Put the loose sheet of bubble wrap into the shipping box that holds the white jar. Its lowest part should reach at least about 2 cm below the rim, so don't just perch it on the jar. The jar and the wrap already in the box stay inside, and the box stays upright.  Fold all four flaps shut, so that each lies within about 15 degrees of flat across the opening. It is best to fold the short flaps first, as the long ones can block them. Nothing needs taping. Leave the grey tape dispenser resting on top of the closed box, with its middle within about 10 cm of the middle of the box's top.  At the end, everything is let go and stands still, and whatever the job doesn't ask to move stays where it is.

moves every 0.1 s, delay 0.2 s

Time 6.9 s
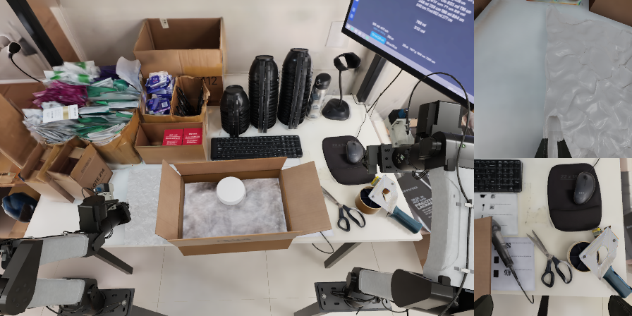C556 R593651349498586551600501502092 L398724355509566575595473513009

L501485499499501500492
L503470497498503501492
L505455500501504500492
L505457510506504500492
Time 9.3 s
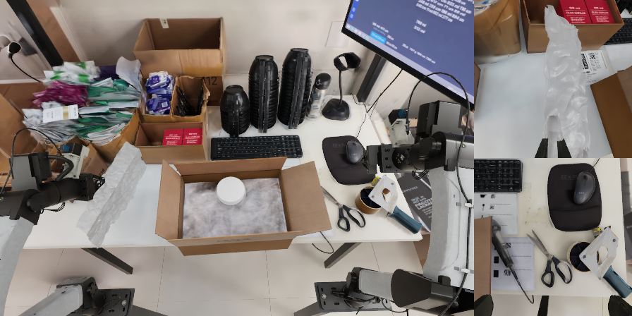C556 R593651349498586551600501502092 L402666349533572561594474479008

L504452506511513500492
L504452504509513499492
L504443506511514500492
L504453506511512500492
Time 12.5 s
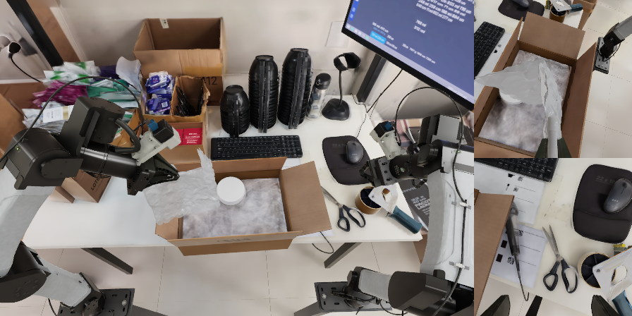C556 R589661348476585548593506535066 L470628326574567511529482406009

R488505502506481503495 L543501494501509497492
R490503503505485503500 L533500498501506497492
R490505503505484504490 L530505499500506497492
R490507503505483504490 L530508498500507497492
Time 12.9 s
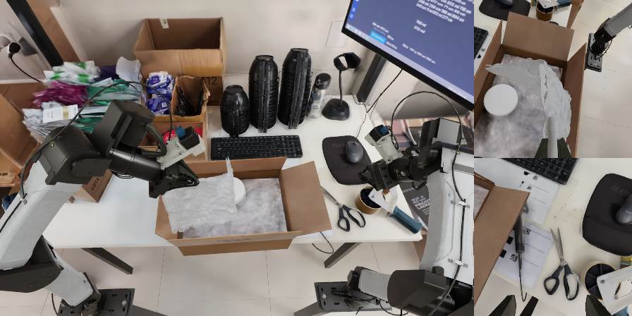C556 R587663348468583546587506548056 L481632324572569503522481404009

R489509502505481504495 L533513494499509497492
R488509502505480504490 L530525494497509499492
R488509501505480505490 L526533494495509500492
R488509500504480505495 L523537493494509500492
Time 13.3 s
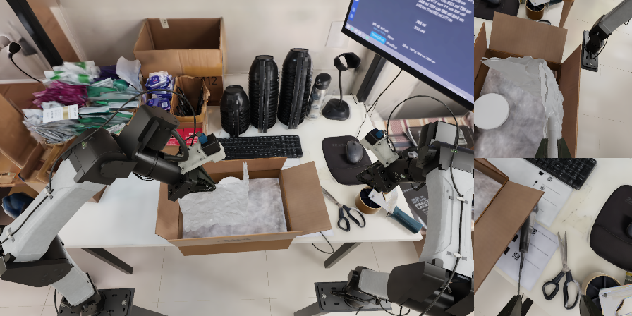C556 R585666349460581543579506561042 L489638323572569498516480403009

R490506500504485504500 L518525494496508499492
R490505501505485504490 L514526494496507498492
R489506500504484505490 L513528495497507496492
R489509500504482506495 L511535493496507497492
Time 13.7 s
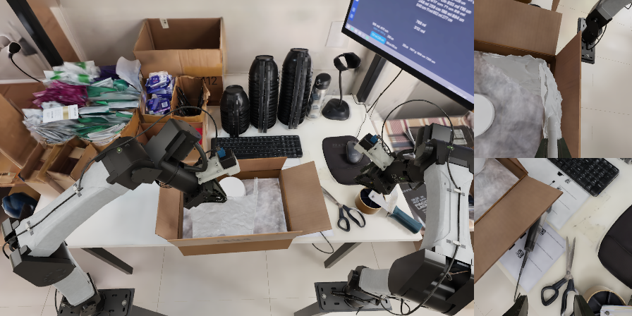C556 R583669349452579538568506573033 L493650322569572490513475404009

R491507501503486505500 L507518492497506496492
R491506501504485505490 L504513497499505494492
R489506500505483505490 L503517503500504493492
R489507500505482505495 L501524505500503495492
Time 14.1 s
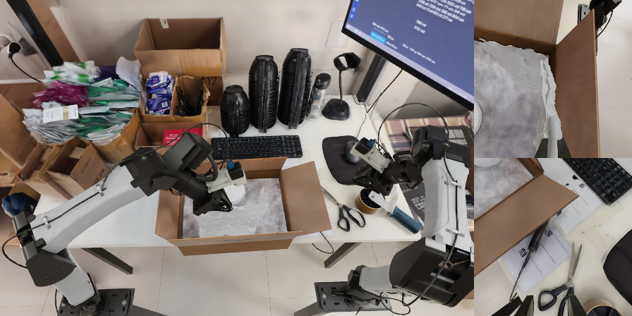C556 R581672349445577531556507582023 L496663322568572485510470405009

R489508501505481505490 L498521517501502496492
R489508500505481505490 L495522533504500499492
R489509501506481506500 L495525544505499500492
R488509501506482505491 L498531548506500501492
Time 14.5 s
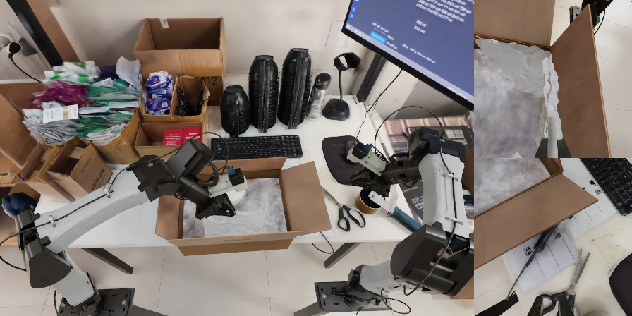C556 R579676348438576522541508591009 L496667323571568481505469405009

R486511501506482505491 L500532549507500501492
R485513500505483506500 L502521548509502498492
R487509500503487505500 L504503536509502495492
R487515500503491505500 L506502530511503494492
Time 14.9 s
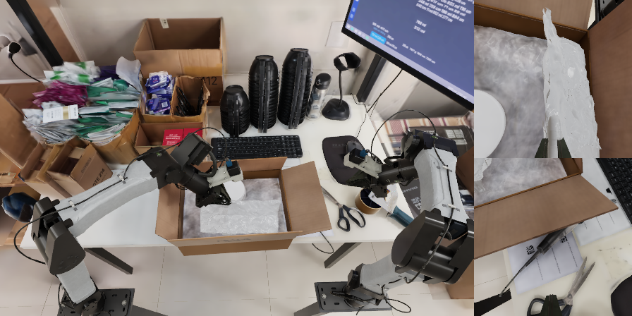C556 R577681348433573513524504597000 L493682338566573485509471405009

R486519500502494504500 L506505526512503494492
R486521500502495504500 L505511525511502495492
R487517501501496504500 L501517522508501498492
R488513501501497504500 L499519518506501499492
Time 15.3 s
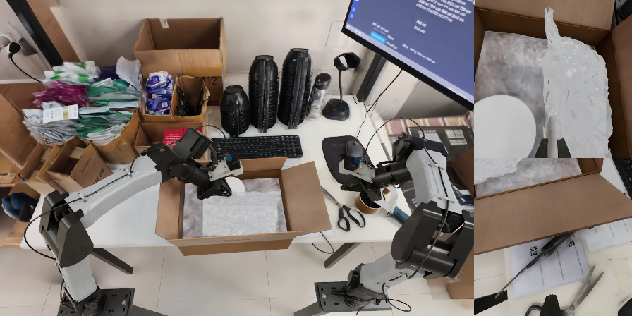C556 R575687347432573509518504598000 L494682343569572490507480402009

R490507502501498504500 L500513514504501499492
R491506502501499504500 L501510511504501498492
R491506502501499504500 L501509510504501498492
R490507502500499504500 L501511509504501498492
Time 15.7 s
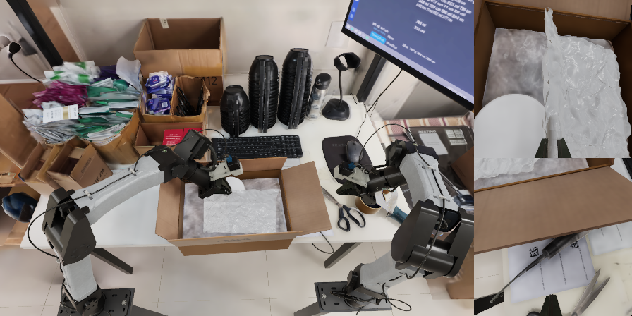C556 R574691347432572509517504599000 L494687346568573492507484402009

R490507502500499504500 L501511509505501498492
R491507502500499504500 L501511509505501498492
R491508501500500504500 L501511508504500498492
R492505502500500504500 L501507508504500498492
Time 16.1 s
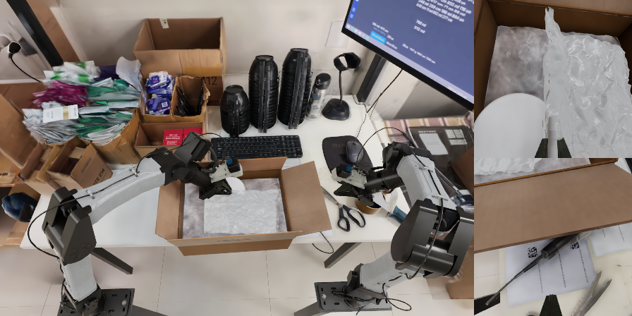C556 R573693347431572508515503599000 L494690347568573494506487401009

R492501501499500504500 L501503506503501498492
R493499502500500504500 L502500506502501498492
R493499503500500504500 L502499506502501497492
R493499502500500504500 L502499506502501497492
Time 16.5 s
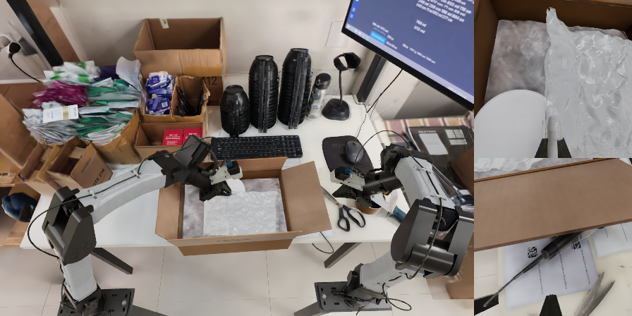C556 R572695347431572508515503599000 L493692347568574495507488401009

R493499503500500504500 L502499506502501497492
R494499502499501503500 L501500505
R496499501 L500501503
hold
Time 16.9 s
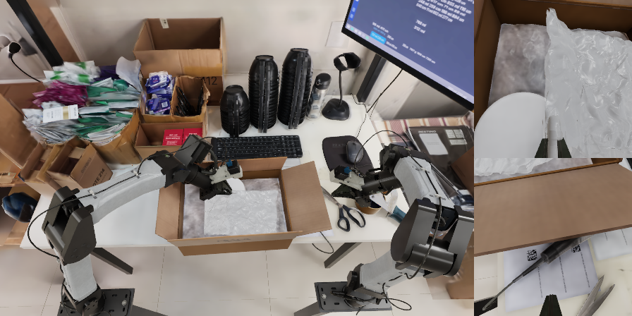C556 R571695347430571508515503599000 L494692348569573497506490401009

hold
hold
hold
hold
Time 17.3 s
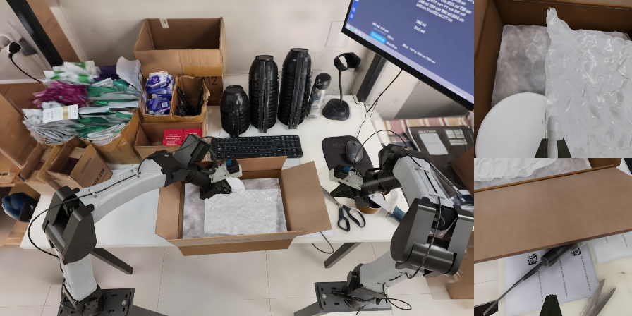C556 R571694347429570508516504599000 L494692349569572496505490401009

hold
hold
L500500500500500500530
L500500500500500500530
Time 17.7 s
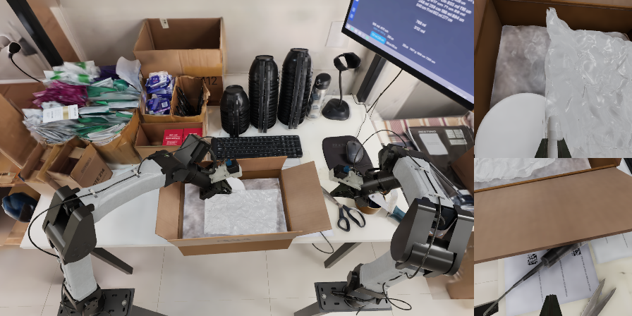C556 R570694347429570508516504599000 L494692349570572496505489401013

L500500500500500500520
hold
hold
hold
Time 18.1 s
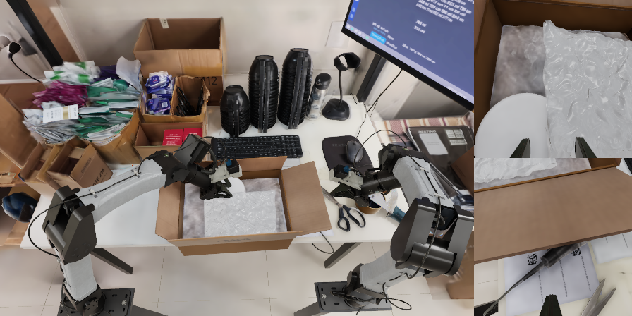C556 R570694347429570508516504599000 L494692349570572496505489401037

L492482498503500500500
L484464496505499500500
L473449493507499500500
L467433495510499497500
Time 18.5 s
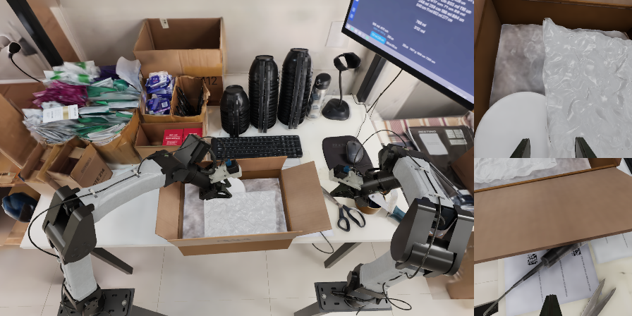C556 R570694347429570508516504599000 L492693347567574494505487401037

L462427495512500495492
L459431495511500495492
L460436494510501495491
L463438493510502495495
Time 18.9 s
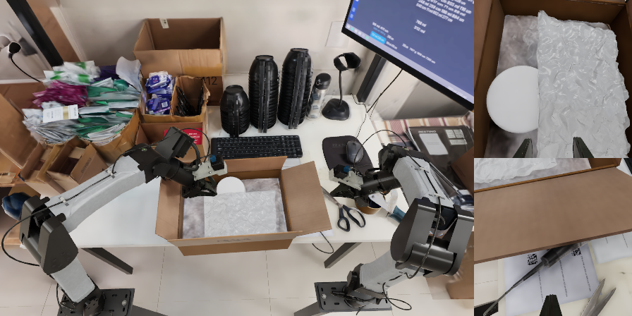C556 R570694347429570508516504599000 L479679345566575497508490401030

L472446494510502495500
L480454494509503495500
L490466495508503495500
L496474496507502496500
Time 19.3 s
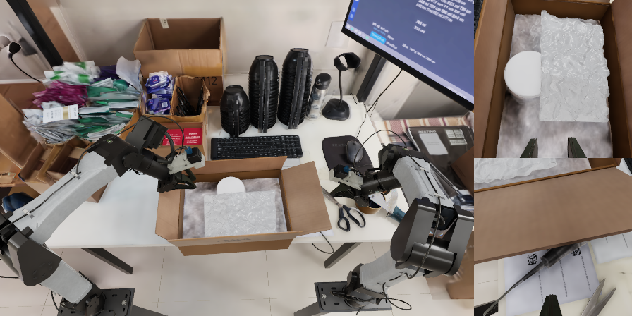C556 R570694347429570508516504599000 L468667343567575500508493401025

L499477496506501496500
L499477496505501496500
L499477496505501496500
L499477496505501497500
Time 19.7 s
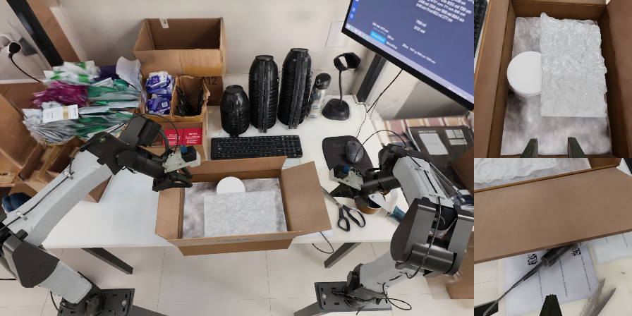C556 R570694347429570508516504599000 L467666343567574500506494400025

L498480496505500497500
L499487498503500498500
L500495499
hold
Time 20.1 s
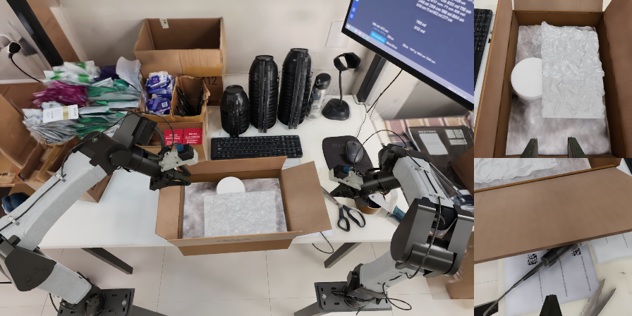C556 R570694347429570508516504599000 L467660342570572503506499400025

L501504501
L501505500
L501504500
L501504501
L501504501
L501504501
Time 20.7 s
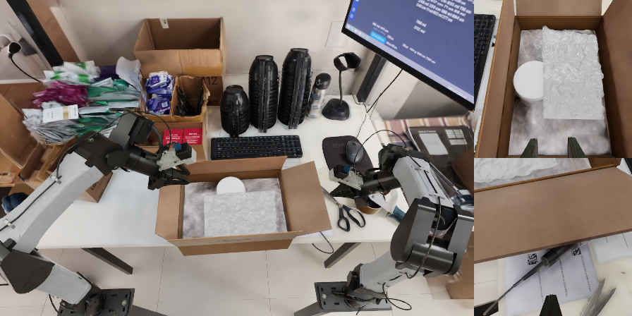C556 R571695347429570508516504599000 L467660342570572503506499400025

L501504501
L501502501
L500502500
hold
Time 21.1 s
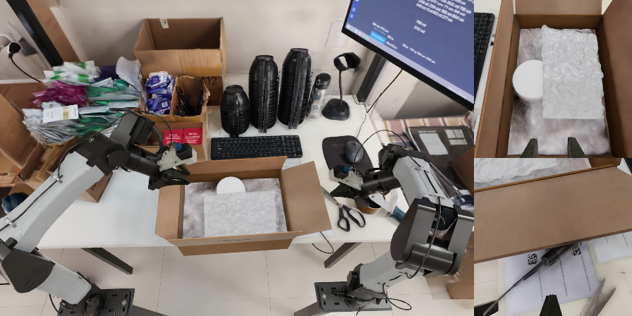C556 R571695347429570508516504599000 L467660342569572503506498400025

hold
hold
R499500500 L485500499501500500485
R498501500 L470501498501500500485
R498501500 L458501497501500500492
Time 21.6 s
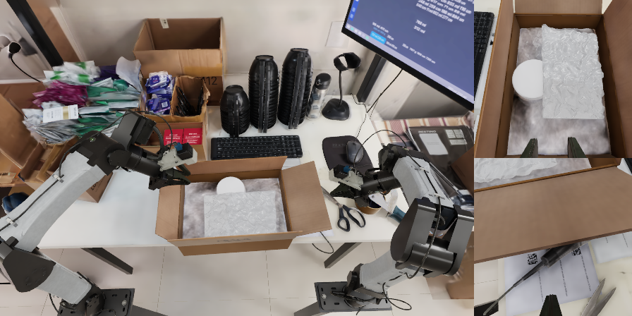C556 R571695347429570508516504599000 L466661342569572502506498400018

R492502500 L455499494502501499489
R487504500 L456498492504503497490
R483504498 L458500492504504497500
R479498497499501501500 L460507492504505498500
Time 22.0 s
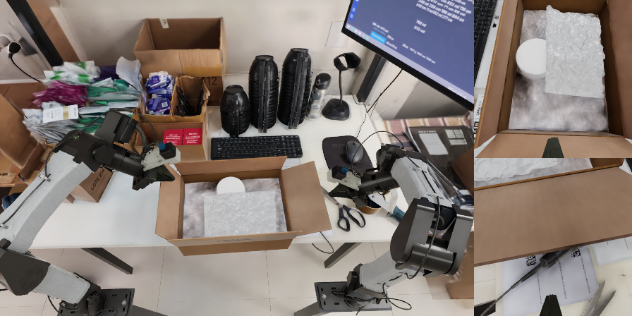C556 R568697347430570508514502599000 L450662343568573503510495401000

R474493497 L463514492504505498500
R476491498 L470514492504505498500
R476481498498502502500 L483521492504504498500
R475473498497502503500 L494527493504504497500
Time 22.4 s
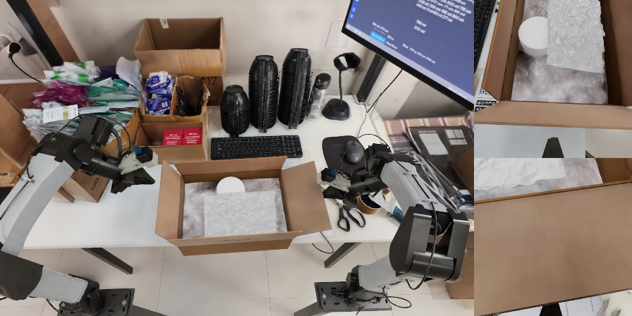C556 R560696347430571508512501599000 L438668342568573503509495400000

R475468500498502503500 L499529493503503498500
R472463503500502503500 L508523494
R468463503500501503500 L517516495
R466465502499501503500 L522511494
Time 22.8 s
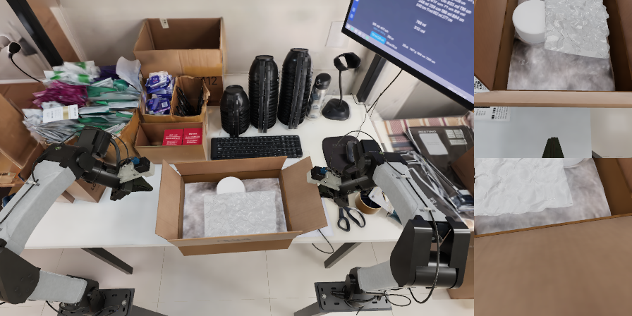C556 R553690346430571506510502599000 L438676342569572503506498400000

R463473502499502503500 L530506492
R461479501499502503500 L535502494
R461483502499502502500 L536500495497497501500
R462493502498503502500 L536507498496496501500
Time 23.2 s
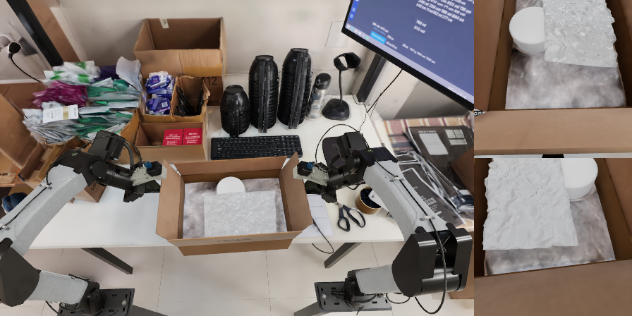C556 R540684345428570504506501600000 L448678342571571503503502400000

R462500503498503502500 L536514502496496501500
R465507501497503501500 L535518503496496502500
R471522497494502500500 L530526501496496503500
R475532498493502499500 L526533501497496503500
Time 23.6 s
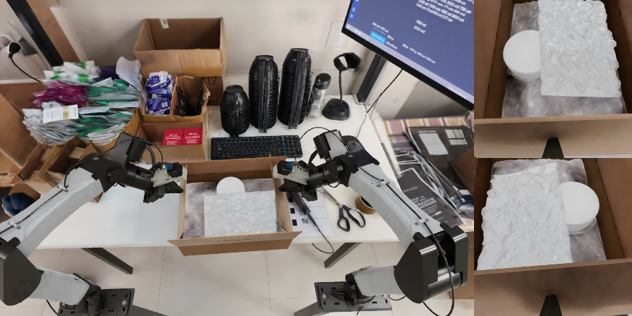C556 R526682345426567505504497600000 L462680342571570503502501400000

R479536498493502499500 L521536500496496503500
R484539498493502498500 L513543497495496504500
R489538499494501499500 L509545497496497504500
R494532500495501499500 L504538496496497504500
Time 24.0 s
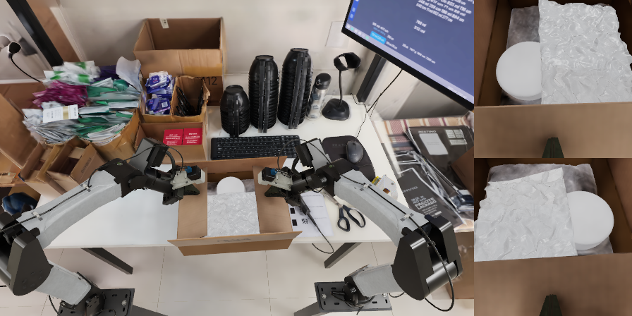C556 R517691344425566503502498600000 L471688344572569504504502400000

R497525499495501498500 L501530496496498504500
R499514499496501499500 L498519497498498503500
R499510500497501499500 L498513497
R507491494496501498500 L490492499499499501500
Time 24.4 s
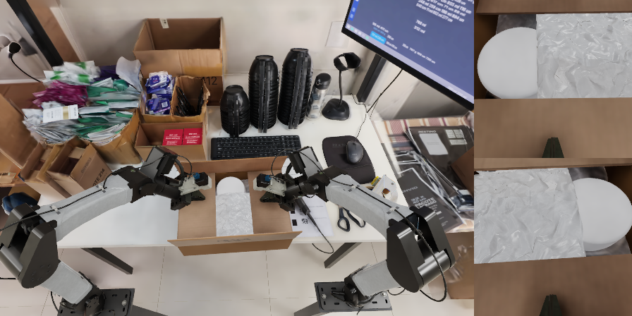C556 R516697344425566502502500600000 L473695344571570504505500400000

R515472488496501498500 L483472502498499500500
R519454486 L481453505500500497500
R517439494505501503500 L482437513505500493500
R512442502508501504500 L487441510508501492500
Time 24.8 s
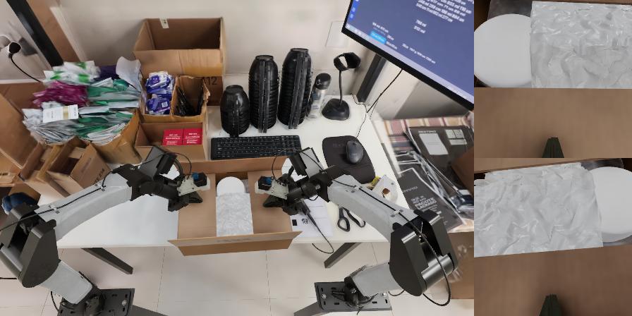C556 R520695337429570495503510599000 L469693343568574499507492401000

R509455502507500504500 L491452506508502493500
R505473504504499503500 L495471501505502495500
R502483505503499503500 L497482501504502496500
R500486505503499503500 L498487500503501497500
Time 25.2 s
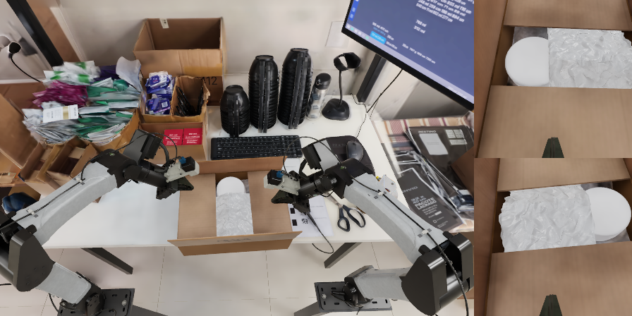C556 R523682336428569499504506600000 L465680346571570502507496400000

R499486505503500503500 L498488500503501497500
R499487505502500503500 L498488500503500498500
R500487505502500503500 L498488500504500498500
R500489504502500503500 L498489500503500498500
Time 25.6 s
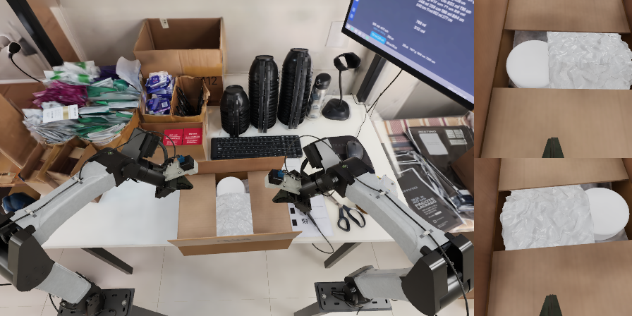C556 R523681337428569499503504600000 L465679346572569501506496400000

R500494502 L498491500503500498500
R499497500 L499496501
R499498500
R500498500
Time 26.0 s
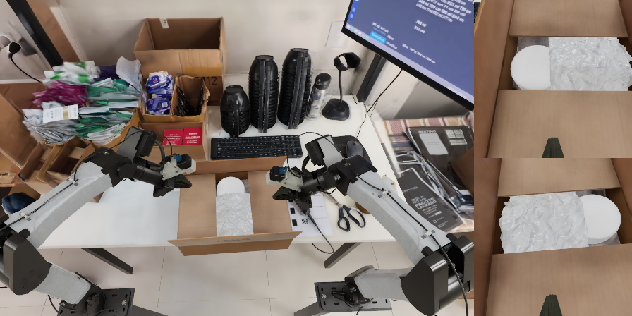C556 R523679337426568500503503600000 L465676346573568503506499400000

hold
hold
hold
hold
hold
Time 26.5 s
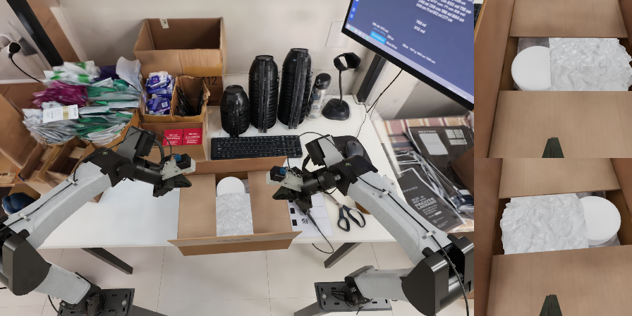C556 R523678337426567500503503600000 L465676346573568504506499400000

hold
R503491489 L500502499
R505481478 L500502499
R507474469 L500502499
R504480478 L500502499
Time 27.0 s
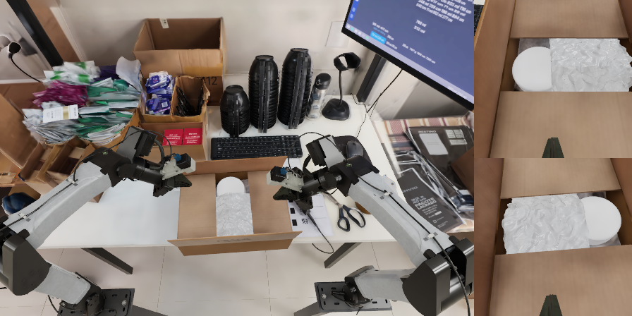C556 R525676334426567500503503600000 L465676346574568504506499400000

R503484476 L499500500
R504486471496501498500 L498498501
R506482466496501498500 L498496502
R504485477 L498496502
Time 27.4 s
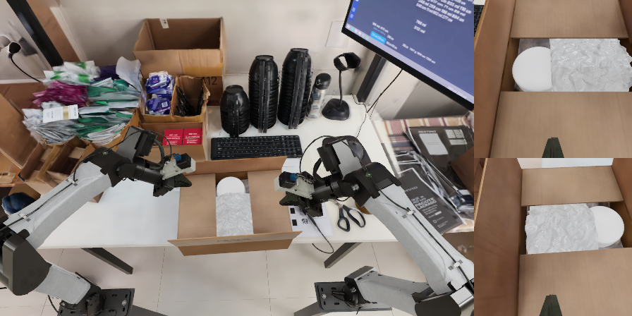C556 R527667324425566500502502600000 L465676346573568504506499400000

R503494475499502498500 L497484510
R503503468497502496500 L495474516500501498500
R505507462496503496500 L495469523501501497500
R506524468494504495500 L496477529500502497500
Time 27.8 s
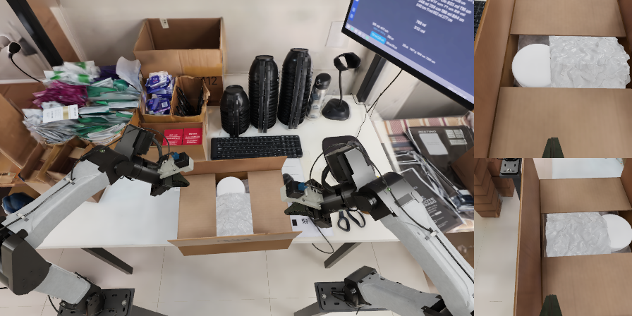C556 R527660316423564502500498600000 L463671348573568504507498400000

R505540477493505494500 L497483535
R504547484493505493500 L498486538
R503550498493506493500 L500501539
R502552511494507493500 L501514539
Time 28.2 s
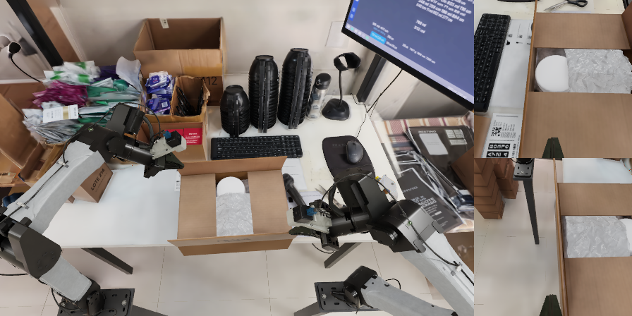C556 R529665304422562502500497600000 L460662359575566504507498400000

R501547514494506493500 L501521531
R502535525495508492500 L501530518
R501524536495510492500 L502534507
R501521541496511492500 L502537501
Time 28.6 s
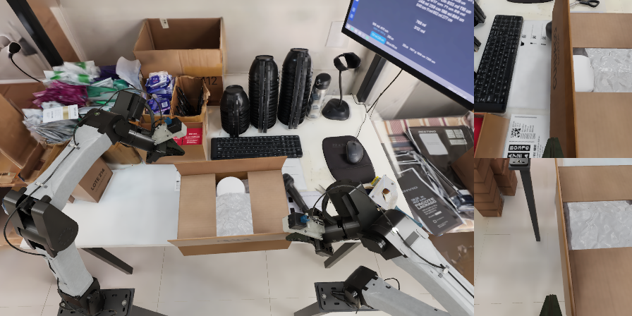C556 R528674309424564504505500600000 L460668369576565505506500400000

R500519542497513492500 L500536483496501501500
R499517543499515492500 L501527470
R500517542499516491500 L502517461
R502525539497518490500 L503514461
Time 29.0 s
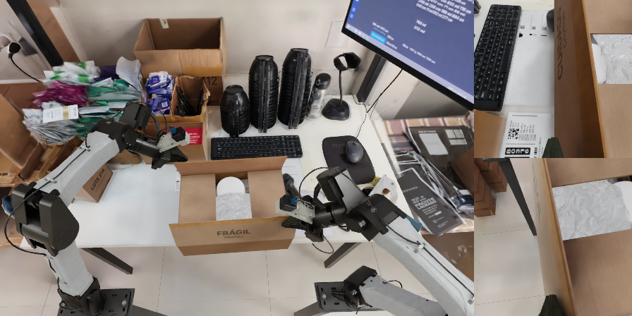C556 R527679320428569508515503599000 L459680366575566503506498400000

R503532536497520490500 L505520461
R505536533496521490500 L503530463497499502500
R507547525494521490500 L502538469496499503500
R508557517492521489500 L501542474496498503500
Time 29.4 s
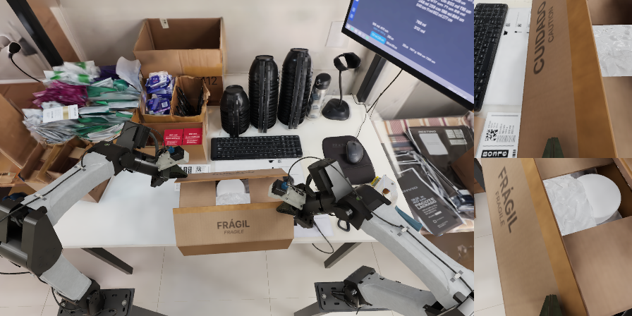C556 R526682332433571521530500596000 L460685355577564504505501400000

R508549508492516489500 L501531483496498503500
R508540502493513491500 L500522488496498503500
R507532502495510492500 L501514493498499502500
R507529499496508493500 L500513493498499502500
